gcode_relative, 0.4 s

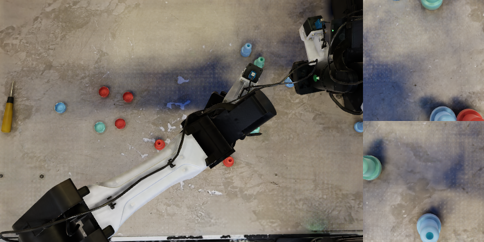R 402 -275 88, 38 7 -92, 17 -98 0, 39. L 339 -117 75, 55 -30 -78, -49 -87 -1, 25. Camera 155 11 752, 21 -1 -98, -2 -100 1

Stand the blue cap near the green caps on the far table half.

T1 G91 G1 X-11.8 Y-11.1 Z-9.0 A-0.1 B-0.6 C-0.3 S39.8
T2 G91 G1 X59.0 Y7.3 Z-3.0 A0.0 B0.9 C-3.5 S14.6
